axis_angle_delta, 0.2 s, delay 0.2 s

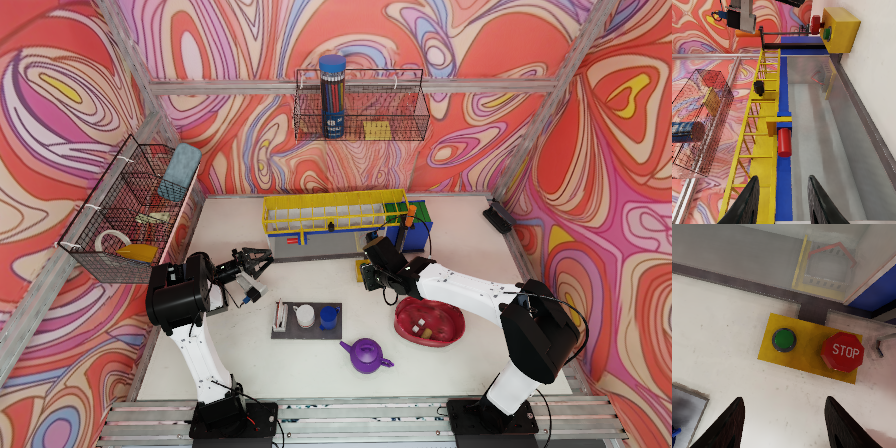R 350 -46 110, 58 19 -79, 32 -95 1, 55. L 386 255 137, 43 -90 0, 0 0 -100, 36. Camera -118 65 891, 64 -1 -77, -1 -100 0

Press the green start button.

right position: 0.2 0.3 0.3; rotation: 0.79 -0.60 0.13 1.1; gripper: 5.5
left gripper: 3.7
